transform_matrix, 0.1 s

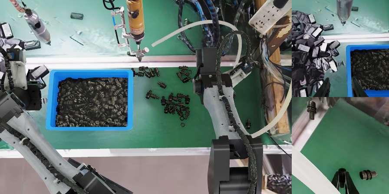R 429 -21 22, 40 -27 -88, -49 -87 4, 12. L 146 429 183, 51 27 -82, 47 -88 0, 38. Camera 31 32 1070, 25 13 -96, 47 -88 0
right matrix: 0.775 -0.489 0.400 0.429 -0.411 -0.871 -0.270 -0.021 0.481 0.045 -0.876 0.022; gripper: 0.012
left matrix: 0.718 0.473 0.510 0.146 0.386 -0.881 0.273 0.429 0.579 0.001 -0.816 0.183; gripper: 0.038

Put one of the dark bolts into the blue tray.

right matrix: 0.826 -0.365 0.428 0.397 -0.309 -0.930 -0.198 0.013 0.471 0.031 -0.882 0.091; gripper: 0.000
left matrix: 0.717 0.474 0.511 0.146 0.387 -0.881 0.273 0.429 0.580 0.002 -0.815 0.183
